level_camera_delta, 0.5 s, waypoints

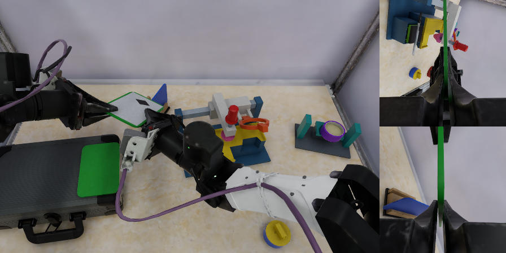R -92 479 399, -77 -2 63, 33 -87 38, 4. L -168 444 384, 67 49 56, 32 -87 38, 4. Camera 719, 1 79 61, 100 -2 0

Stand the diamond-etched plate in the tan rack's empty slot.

R501497499500500500522 L499499500500499500496
